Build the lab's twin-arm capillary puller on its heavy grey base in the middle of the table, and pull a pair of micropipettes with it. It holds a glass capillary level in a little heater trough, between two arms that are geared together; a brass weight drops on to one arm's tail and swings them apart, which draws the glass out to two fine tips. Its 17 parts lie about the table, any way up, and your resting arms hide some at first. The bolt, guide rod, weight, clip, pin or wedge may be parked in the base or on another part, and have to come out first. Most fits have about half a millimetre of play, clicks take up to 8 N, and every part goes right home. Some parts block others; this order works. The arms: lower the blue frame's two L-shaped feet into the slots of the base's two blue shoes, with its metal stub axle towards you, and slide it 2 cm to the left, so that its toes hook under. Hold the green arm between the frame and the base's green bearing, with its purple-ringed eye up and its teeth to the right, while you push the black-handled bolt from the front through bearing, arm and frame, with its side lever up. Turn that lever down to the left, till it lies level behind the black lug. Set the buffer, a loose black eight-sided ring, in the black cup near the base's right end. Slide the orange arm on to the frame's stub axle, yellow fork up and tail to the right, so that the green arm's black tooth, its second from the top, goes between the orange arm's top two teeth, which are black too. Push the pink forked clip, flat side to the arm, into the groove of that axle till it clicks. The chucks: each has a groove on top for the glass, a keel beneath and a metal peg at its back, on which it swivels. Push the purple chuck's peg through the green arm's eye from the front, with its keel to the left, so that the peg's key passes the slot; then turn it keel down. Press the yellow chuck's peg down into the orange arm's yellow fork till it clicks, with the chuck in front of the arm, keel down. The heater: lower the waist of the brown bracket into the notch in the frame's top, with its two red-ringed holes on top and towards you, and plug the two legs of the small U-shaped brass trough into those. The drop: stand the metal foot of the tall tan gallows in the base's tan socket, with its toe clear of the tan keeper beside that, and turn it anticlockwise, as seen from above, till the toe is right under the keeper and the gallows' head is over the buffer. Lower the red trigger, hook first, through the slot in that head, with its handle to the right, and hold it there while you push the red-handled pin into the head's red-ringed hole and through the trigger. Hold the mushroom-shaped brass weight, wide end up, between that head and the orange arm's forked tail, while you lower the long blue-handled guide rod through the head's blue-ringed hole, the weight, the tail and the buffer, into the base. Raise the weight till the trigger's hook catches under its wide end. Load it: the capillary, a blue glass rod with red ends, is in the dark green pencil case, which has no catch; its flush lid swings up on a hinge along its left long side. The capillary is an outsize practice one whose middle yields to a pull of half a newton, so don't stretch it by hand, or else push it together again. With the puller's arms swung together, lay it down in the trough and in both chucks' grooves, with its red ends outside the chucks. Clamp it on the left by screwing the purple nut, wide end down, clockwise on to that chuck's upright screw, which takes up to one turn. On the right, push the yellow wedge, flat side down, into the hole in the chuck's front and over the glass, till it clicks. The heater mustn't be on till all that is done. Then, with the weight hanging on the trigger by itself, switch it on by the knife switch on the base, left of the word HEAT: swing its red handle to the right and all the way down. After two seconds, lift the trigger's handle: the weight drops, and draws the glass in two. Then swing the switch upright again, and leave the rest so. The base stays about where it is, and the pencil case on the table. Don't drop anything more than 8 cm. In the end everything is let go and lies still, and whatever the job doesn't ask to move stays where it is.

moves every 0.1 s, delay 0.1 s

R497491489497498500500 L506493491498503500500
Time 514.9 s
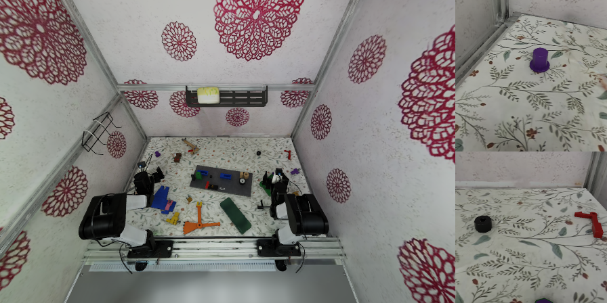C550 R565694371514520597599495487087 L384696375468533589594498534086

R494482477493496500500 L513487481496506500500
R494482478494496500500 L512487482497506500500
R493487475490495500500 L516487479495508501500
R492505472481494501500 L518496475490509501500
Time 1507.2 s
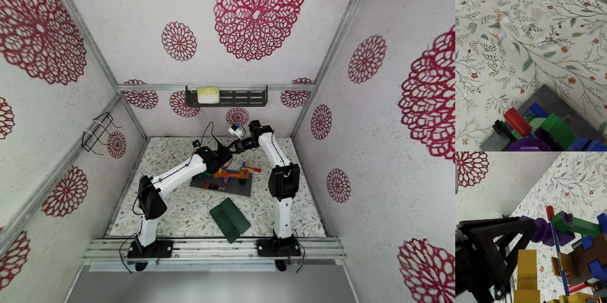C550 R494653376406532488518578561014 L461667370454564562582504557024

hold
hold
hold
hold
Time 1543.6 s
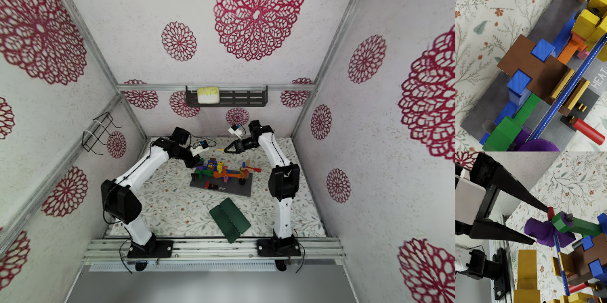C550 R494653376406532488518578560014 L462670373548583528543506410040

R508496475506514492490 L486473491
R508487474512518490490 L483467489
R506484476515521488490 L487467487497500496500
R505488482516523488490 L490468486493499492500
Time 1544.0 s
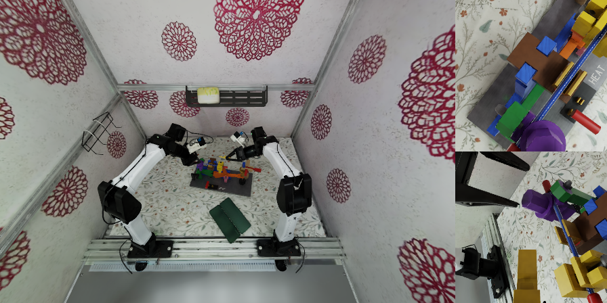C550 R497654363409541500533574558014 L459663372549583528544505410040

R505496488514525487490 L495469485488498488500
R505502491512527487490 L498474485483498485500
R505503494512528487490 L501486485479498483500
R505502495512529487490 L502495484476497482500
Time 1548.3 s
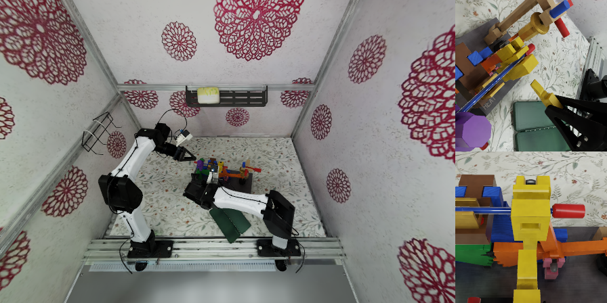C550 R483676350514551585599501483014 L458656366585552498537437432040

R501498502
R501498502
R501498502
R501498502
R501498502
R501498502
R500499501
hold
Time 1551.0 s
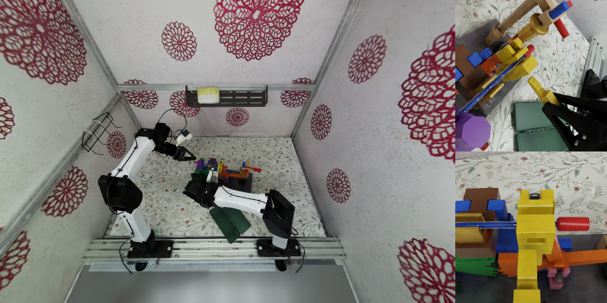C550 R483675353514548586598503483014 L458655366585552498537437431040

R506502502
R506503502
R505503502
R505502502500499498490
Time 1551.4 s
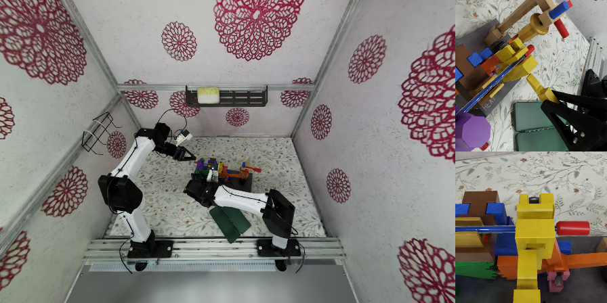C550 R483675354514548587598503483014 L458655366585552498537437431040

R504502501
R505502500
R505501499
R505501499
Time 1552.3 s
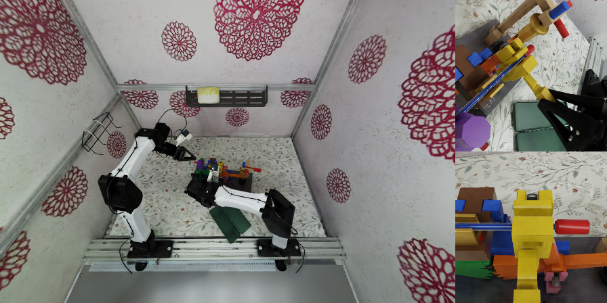C550 R484676354514548586599500483014 L458655366585552498537437431040

R501495500
R501495499
R501495499
R501495499
R501495499
R501495499
R501495499
R501496499
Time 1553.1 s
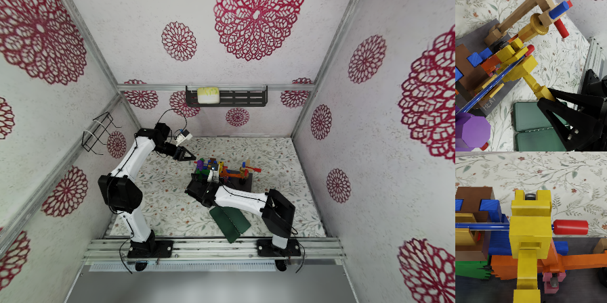C550 R484676354514548587599501483014 L458655366585552498537437431040

R501498500
R500500500
hold
hold
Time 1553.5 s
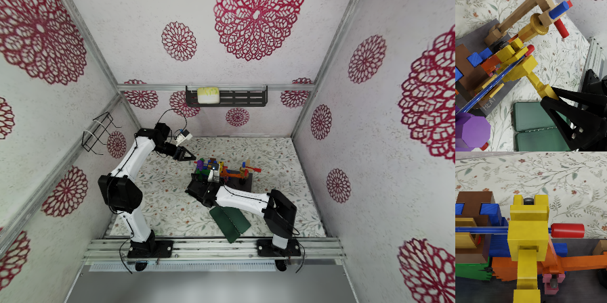C550 R484675354514548587599501483014 L458655366585552498537437431040

R500501501
R500501502
R500501503
R500501503
R500501503
R500501503
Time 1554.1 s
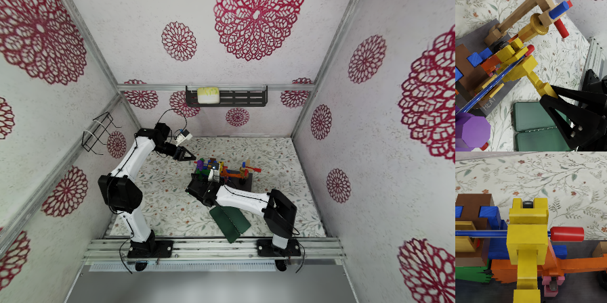C550 R485675355514548587599501483014 L458655366585552498537437431040

R499501502
R499501502
R499502502
R499502503
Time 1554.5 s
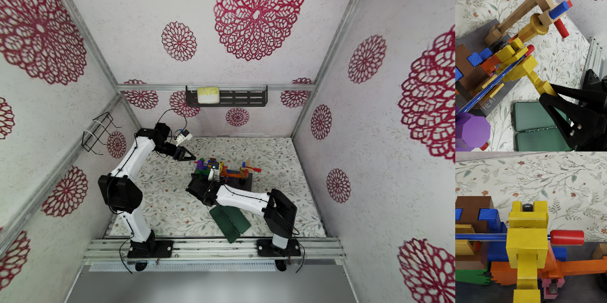C550 R485675355514547587599501483014 L458655366585552498537437431040

R499502503
R499502503
R499502503
R499503503
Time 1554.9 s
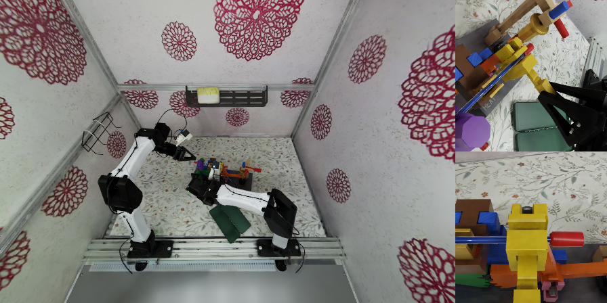C550 R485674356514547587599501483014 L458655366585552498537437431040

R499503502
R499503501
R499503500
R499503501
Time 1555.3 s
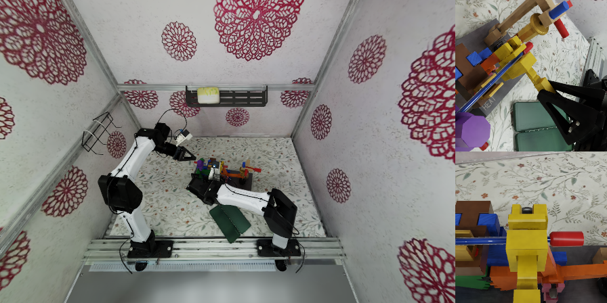C550 R485674357514547587599501483014 L458655366585552498537437431040

R499503501
R499503500
R498503500
R498502500
R498502500
R498502500
R498502500
R498502500
R498502500
R498502500
R499502500
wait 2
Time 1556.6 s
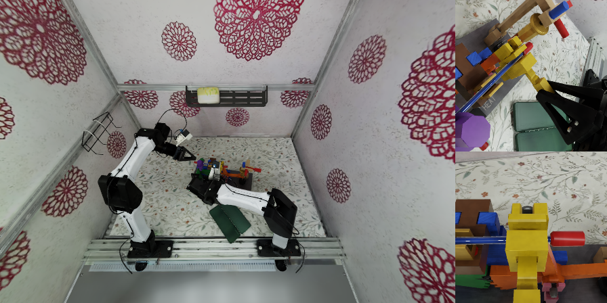C550 R485675357514548587599501483014 L458655366585552498537437431040

hold
hold
R500500502
R500500505
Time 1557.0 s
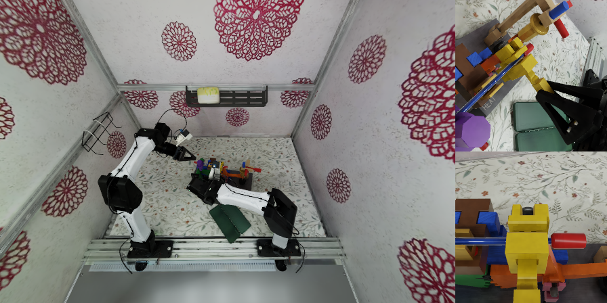C550 R485675357514548587599501483014 L458655366585552498537437431040

R501500507
R501500508
R500500506
R499500503
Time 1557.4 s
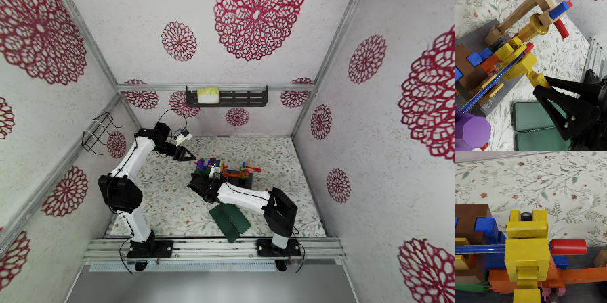C550 R485675359514548586599502483014 L458655366585552498537437431040

hold
hold
hold
R499501501501500500514
R499501501501500500511
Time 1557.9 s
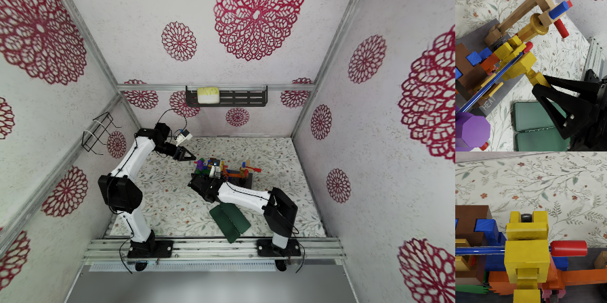C550 R485675359514548586599501483014 L458655366585552498537437431040

R499501501501500500509
hold
R501502500
R501502499
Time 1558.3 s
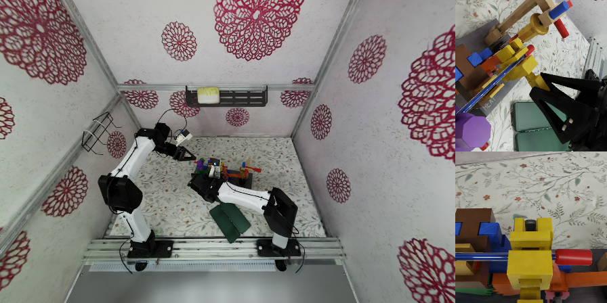C550 R485674359513548587599503484024 L458655366585552498537437431040

R502502499
R502502499
R502502500
R502502499
R502502499
R502502499
R502502500
R502502500
R501501500
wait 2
R499496489
R496490479
R498485471
R497478466
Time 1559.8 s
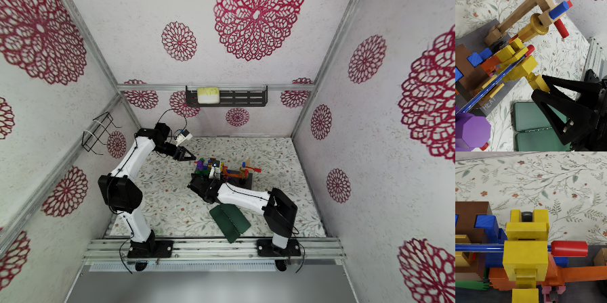C550 R485675357514549586599501484024 L458655366585552498537437431040

R511476467503501499500
R524475467505502499500
R533478467511503498476
R536485466515503496476
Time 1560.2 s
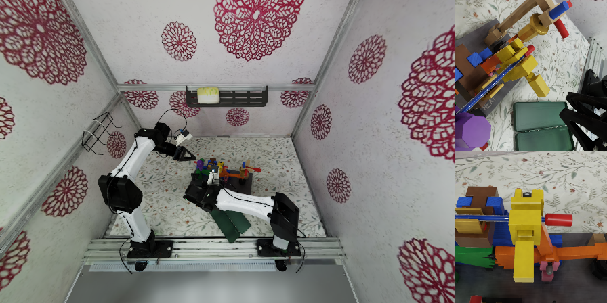C550 R487669345512546588599502485008 L458655366585552498537437431040

R517503483517504495492
R499513501516504495500
R486517513515504497500
R482517517512503498500
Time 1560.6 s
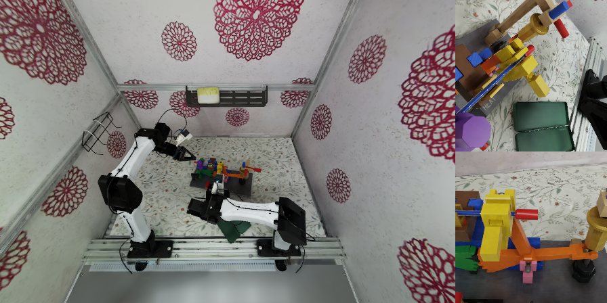C550 R489672341515534593599500484000 L458655366585552498537437431040

R485512518510502499500
R488507517508502500500
R490505515506501499500
R493504510505501498500
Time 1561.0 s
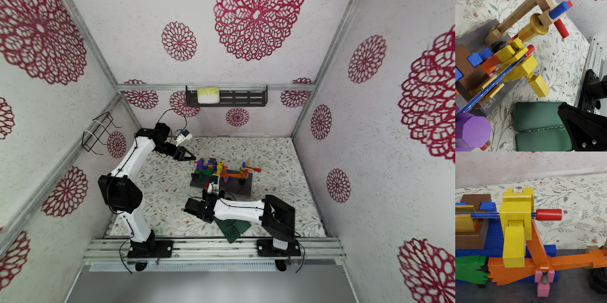C550 R484675346516528595598502483000 L458655366585552498537437431040

R497503509503500497500
R500503509503500497500
R502503510502501497500
R501501510502501498500
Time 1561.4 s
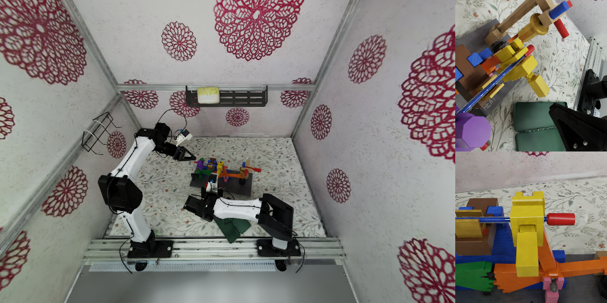C550 R483676348516527595599502483000 L458655366585552498537437431040

R501499510
R501500508
R501501505
R500501503
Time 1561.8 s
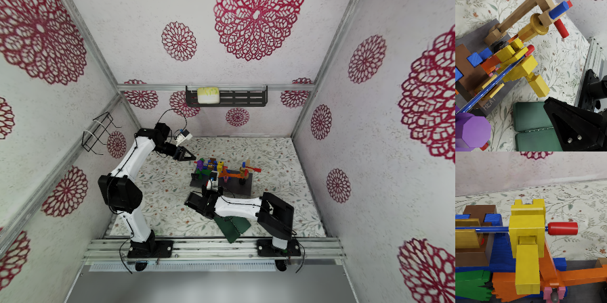C550 R484676351516526595598502482000 L458655366585552498537437431040

hold
hold
R502502500
R502502500
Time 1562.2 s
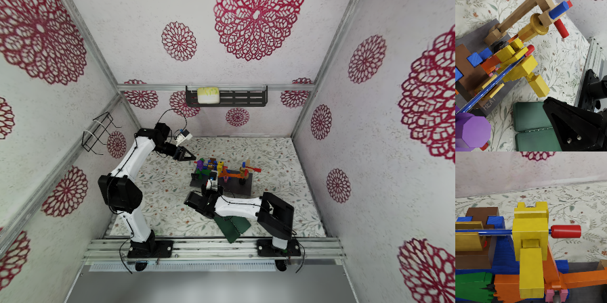C550 R483676352516525595598502483000 L458655366585552498537437431040

R502502500
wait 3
R502501500
hold
R502500503
R503500506
R504499508501502499500
R504498508
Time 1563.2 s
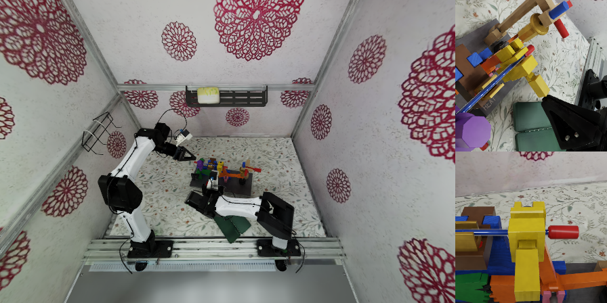C550 R484677353517525595598501482000 L458655366585552498537437431040

R502497508
R502497508502501501500
R502497508
R503496508
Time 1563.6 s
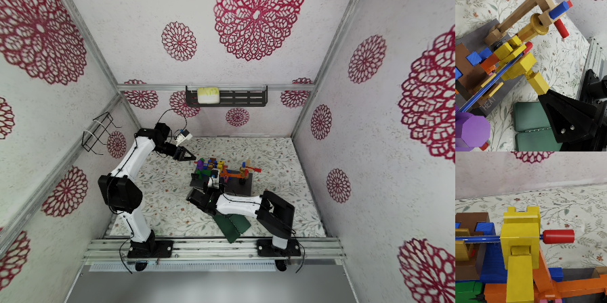C550 R486677355518524595598500481000 L458655366585552498537437431040

R503495509501502501500
R504494510
R504493510502502502500
R504493512502502503500
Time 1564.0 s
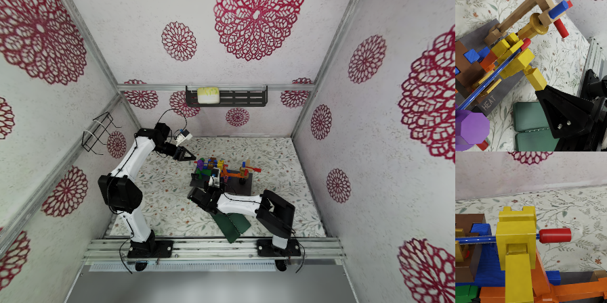C550 R486677357519524595598499480000 L458655366585552498537437431040

R505494513502502503500
R504494511502502503500
R501494507501501503500
R498494504501500503500
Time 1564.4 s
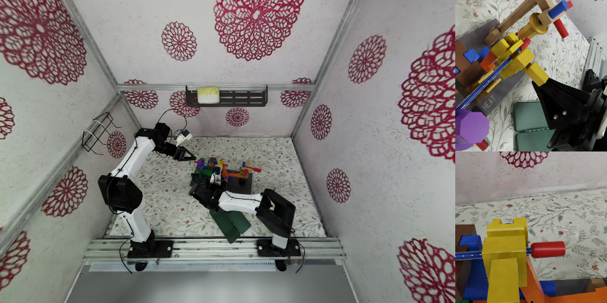C550 R488676360522523595598499478000 L458655366585552498537437431040

R498494503501500503500
R498494503501500503500
R498494503501500503500
R498494503501500504500
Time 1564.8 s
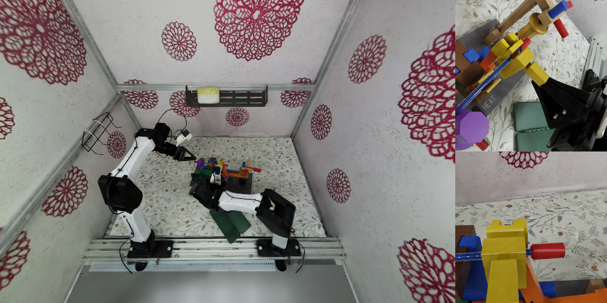C550 R488676360522523595598499478000 L458655366585552498537437431040

R498494503501500504500
R498494503501500504500
R498494503501500504500
R498494503501500504500
R498494503501500504500
R498495503501500504500
R498495502501500503500
R498494502501500503500
R498494502
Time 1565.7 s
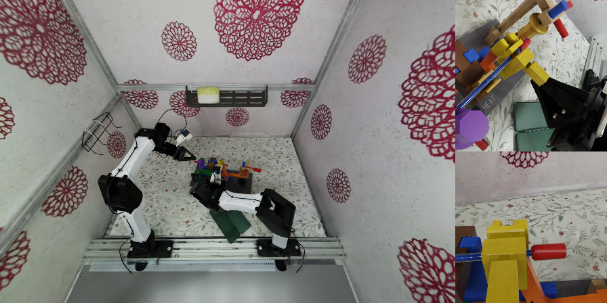C550 R488676360521523595598500478000 L458655366585552498537437431040

R498495502
R498495502
R498495502
R498495502
R498494502
R498495501
R499495501
R498495501
R499495501
R499495501
R499495501
R499495501
R499494502
R500494503502501502500
R500494504
R501494504502501502500
R502494505502502502500
R502493505502502502500
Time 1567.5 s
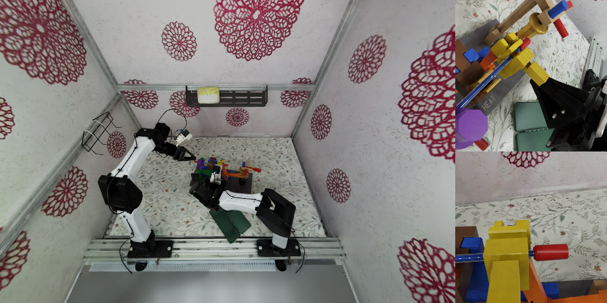C550 R488676361521524595598500478000 L458655366585552498537437431040

R502493505503502502500
R502493505503502502500
R502492504503502502500
R502493504503502503500
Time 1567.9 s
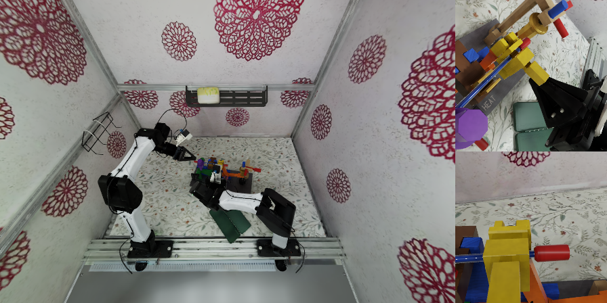C550 R488677361521524595598499479000 L458655366585552498537437431040

R502493504503502503500
R502493504503502503500
R502493504503502503500
R502493503503502503500
R502493503503502503500
R502492503503503503500
R503492504503503503500
R503492505503503503500
R503492506503503503500
R503492506503503503500
R504492507504503503500
R504491507504503503500
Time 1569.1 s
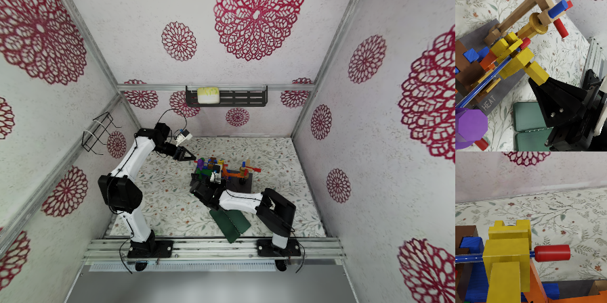C550 R488677361521525595598499479000 L458655366585552498537437431040

R504491507504503503500
R504491506504503503500
R504491506504503504500
R504491506504504504500
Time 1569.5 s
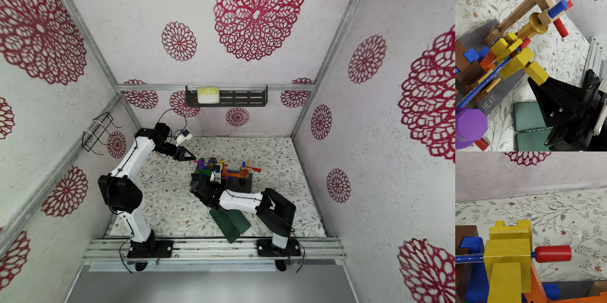C550 R488677361520525595598499479000 L458655366585552498537437431040

R504491506504504504500
R504491505504504504500
R504491506504504504500
R504491506504504503500
R504491506504504503500
R504491505504504503500
R501492499504502503500
R497493492503501503500
R494494486503500503500
R492495481502499502500
R492495479
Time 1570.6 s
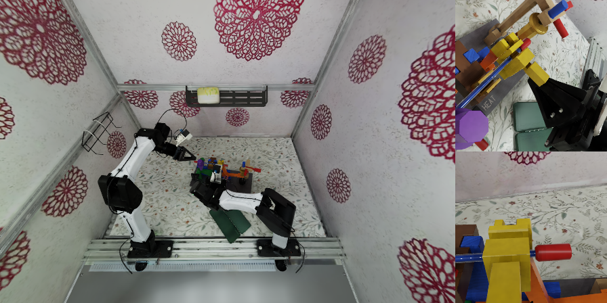C550 R488677361520525595598501479000 L458655366585552498537437431040

R492496478501498499500
R495497483
R498499485
R498498486500499497500
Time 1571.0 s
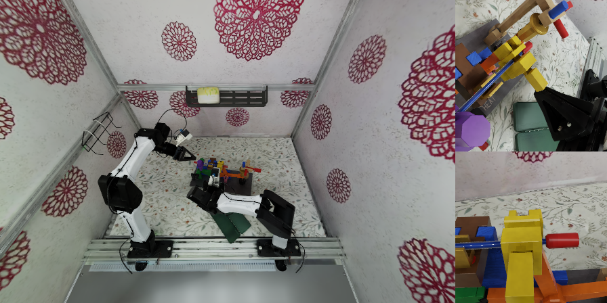C550 R485677356518525595598503481000 L458655366585552498537437431040

R497499486500499497500
R497500485500498496500
R497501485500498496500
R497501485500498496500
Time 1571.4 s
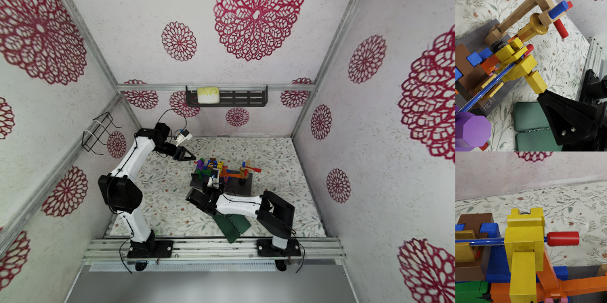C550 R484676354517525595598504481000 L458655366585552498537437431040

R498501487500499496500
R499500489500499496500
R499500492500499496500
R500501492500499496500
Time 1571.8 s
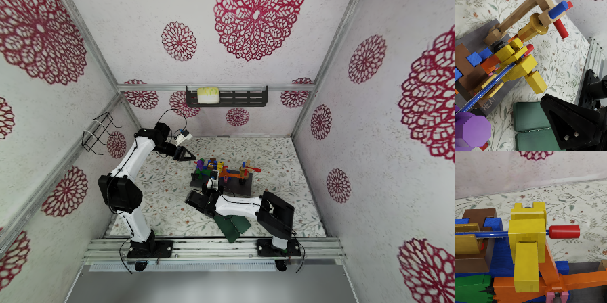C550 R484676353516526595598504482000 L458655366585552498537437431040

R499501492500499496500
R499501492500499496500
R500501492500499495500
R499501492500499495500
R499501492500499495500
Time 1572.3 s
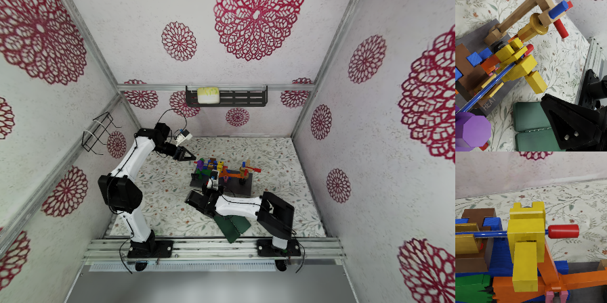C550 R484676353517526595598504482000 L458655366585552498537437431040

R499501492500499496500
R499501492500499496500
R499501493500499496500
R499501493500499496500
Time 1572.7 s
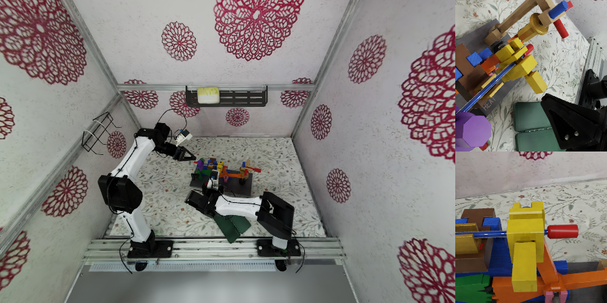C550 R484676353517526595598504482000 L458655366585552498537437431040

R499501492500499496500
R499501493500499496500
R499501493500499495500
R498501493500499495500
R498501493500499495500
R499501492500499495500
R499502492500499495500
R499502492500499495500
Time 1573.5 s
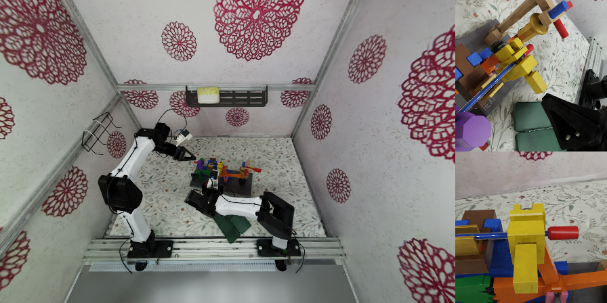C550 R484676353517526595598504482000 L458655366585552498537437431040

R499502493500499495500
R499502492500499495500
R499502492500499495500
R499502493500499495500
R499502496500499496500
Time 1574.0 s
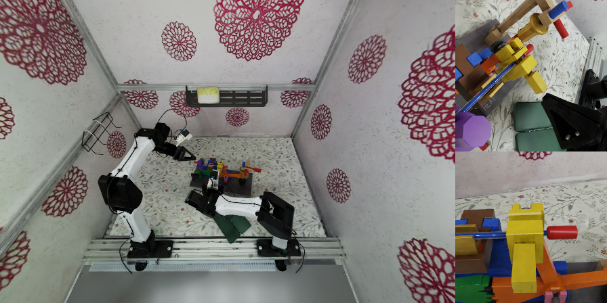C550 R484676353517526595598504481000 L458655366585552498537437431040

R499501500500499496500
R500501504500499496500
R500501507500499496500
R502502505500499496500
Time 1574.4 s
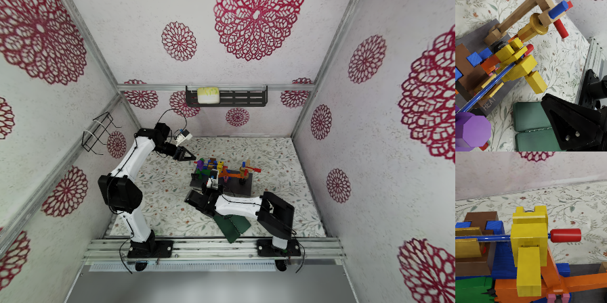C550 R484675354517525595598505482000 L458655366585552498537437431040

R501504502499499495500
R501506499499498495500
R501507499498498495500
R502507500498498496500
